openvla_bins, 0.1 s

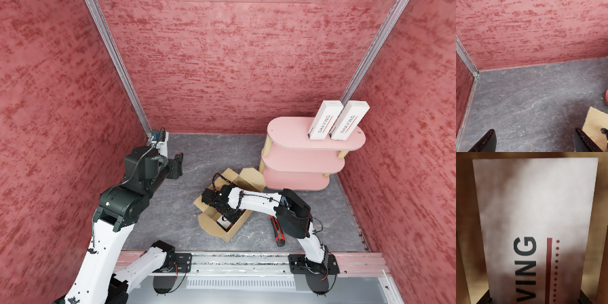R 16 297 878, 13 51 85, 76 51 -42, 55. L -189 10 618, 10 -44 89, 99 10 -6, 67. Camera 899, 1 -63 -78

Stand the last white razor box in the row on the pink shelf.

128 116 113 129 127 129 136 128 128 128 128 128 128 153
